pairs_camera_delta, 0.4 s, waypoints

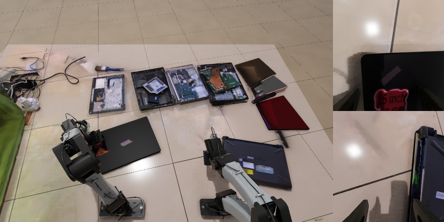R 247 233 915, 19 11 97, 98 -7 -18, 61. L -399 170 1000, 12 21 97, 89 -45 -2, 86. Camera 948, 0 -57 -82

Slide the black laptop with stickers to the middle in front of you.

R: position x=+0 y=+0 z=+0 grip=+1 | L: position x=+12 y=-8 z=+0 rotation rx=+1.0 ry=+0.6 rz=+0.4 grip=+1
